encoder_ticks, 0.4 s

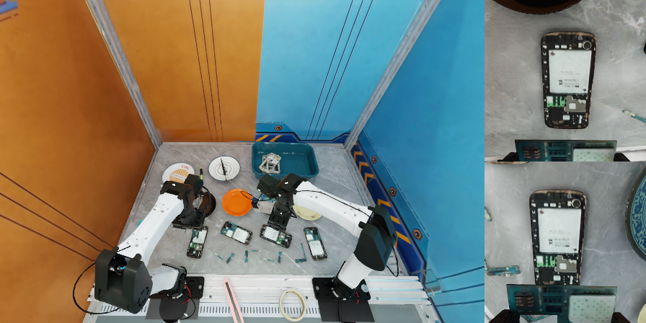R joints 47 98 82 -75 0 -20, 206 -79 127, -1 -1 -100, 92 -39 -1, 58. L joints -15 74 60 -79 1 -8, 181 253 126, -3 0 -100, -12 -99 0, 58. Camera -125 64 874, 65 0 -76, 1 -100 0
2583,3160,2985,1192,2043,1825,58,1875,2886,2731,1154,2057,1956,58

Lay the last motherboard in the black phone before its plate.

2579,3138,2916,1239,2042,1822,51,1867,2860,2674,1194,2056,1954,52
